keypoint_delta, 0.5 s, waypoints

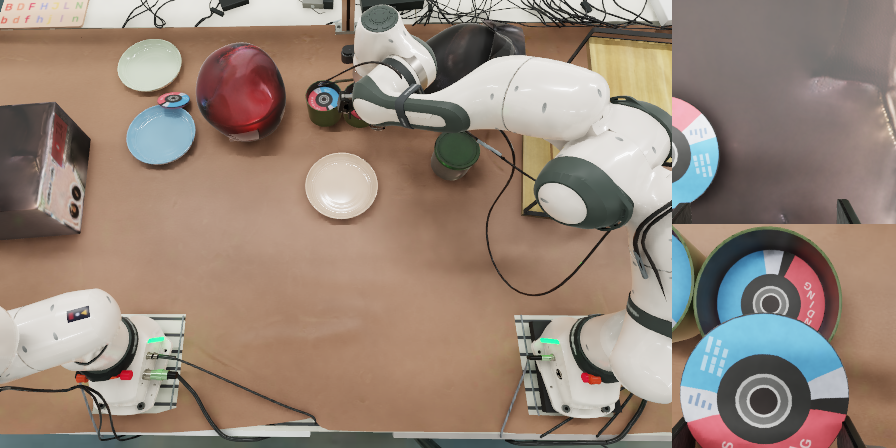R 65 925 624, -1 100 9, 99 0 11, 88. L -836 807 385, 1 100 5, 99 -1 17, 88. Camera 1038, -2 95 32, 100 2 0

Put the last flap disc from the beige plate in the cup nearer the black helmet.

R500500499518500503483500499 L447504495503503488493499489
